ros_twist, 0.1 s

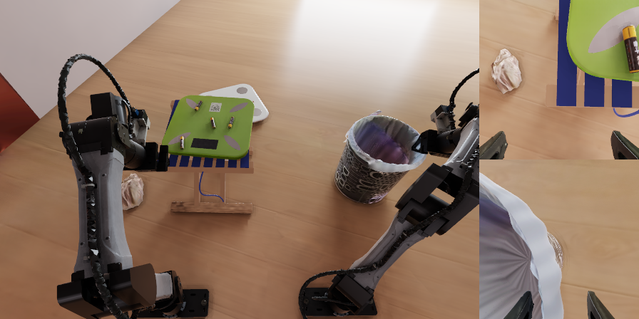R 382 -533 221, 49 1 -87, -17 -98 -11, 50. L 276 271 315, 47 -2 -88, -1 -100 1, 93. Camera -128 26 830, 62 1 -78, -1 -100 -2

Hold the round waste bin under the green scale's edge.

right_twist: {linear: {x: 0.009, y: 0.002, z: -0.029}, angular: {x: 0.02, y: 0.03, z: -0.02}}
right_gripper: {position: 0.048}
left_twist: {linear: {x: 0.000, y: 0.000, z: 0.000}, angular: {x: 0.00, y: 0.00, z: 0.00}}
left_gripper: {position: 0.093}
